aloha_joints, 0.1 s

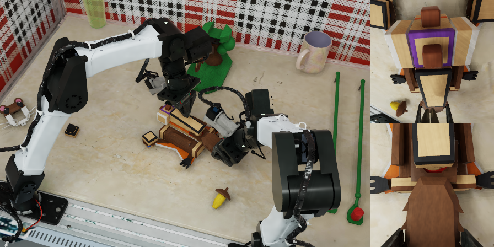R joints 19 82 41 -23 -26 -42, 265 -136 57, 23 54 -81, 92 -38 0, 60. L joints -42 126 119 -78 14 -111, 302 -26 122, -9 -24 -97, 93 -37 1, 3. Camera -397 -216 952, 62 17 -77, 27 -96 0
[-0.735, 2.195, 2.078, -1.356, 0.249, -1.940, 0.03, 0.333, 1.436, 0.719, -0.400, -0.459, -0.734, 0.64]

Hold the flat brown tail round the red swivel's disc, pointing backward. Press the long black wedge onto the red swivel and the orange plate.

[-0.735, 2.195, 2.078, -1.356, 0.249, -1.940, 0.03, 0.361, 1.439, 0.776, -0.508, -0.409, -0.744, 0.21]
